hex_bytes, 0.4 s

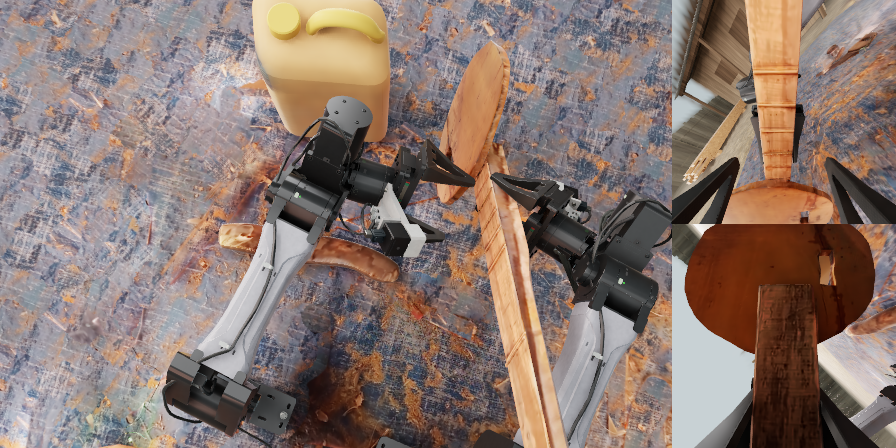R 217 835 153, -75 29 59, -23 72 -65, 51. L 148 793 127, 95 15 -27, -30 70 -65, 92. Camera 1137, 0 99 13, 100 0 0

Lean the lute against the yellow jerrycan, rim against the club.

8097FC7FF80280B806E2E80D7FA7FF802815806012
